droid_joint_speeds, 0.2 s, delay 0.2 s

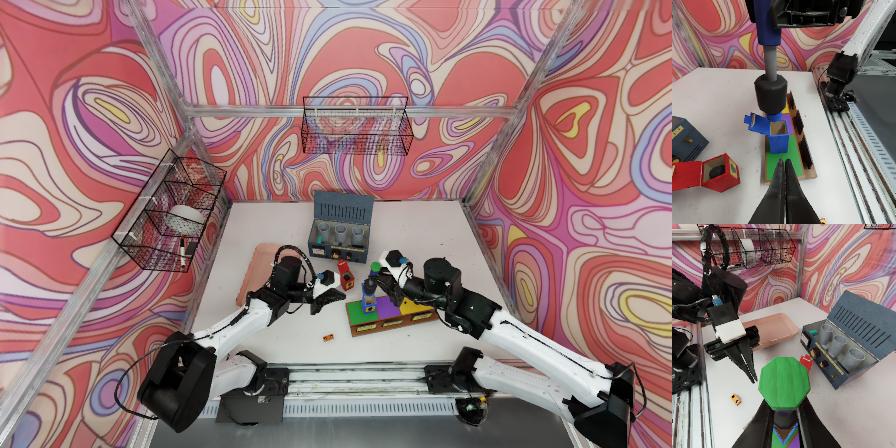R joints 46 52 41 -10 -10 -5, 211 -45 262, 51 79 -33, 84 -54 0, 20. L joints -28 68 29 5 54 27, 194 46 163, 5 -94 -33, -100 -6 3, 0. Camera -121 64 886, 64 -1 -77, -1 -100 0

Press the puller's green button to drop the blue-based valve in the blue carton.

[0.00, -0.01, 0.01, -0.02, -0.01, -0.01, 0.96, 0.01, 0.00, -0.01, 0.01, 0.00, -0.02, 1.00]
